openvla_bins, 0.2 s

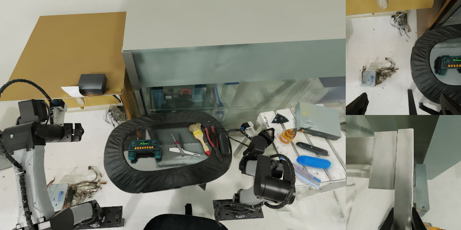R 462 77 939, 72 -53 45, 10 -57 -82, 21. L -392 63 753, -2 4 100, 100 -3 2, 93. Camera 978, -2 -52 -85

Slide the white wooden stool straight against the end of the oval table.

108 121 133 128 133 133 0 128 128 128 128 128 128 255
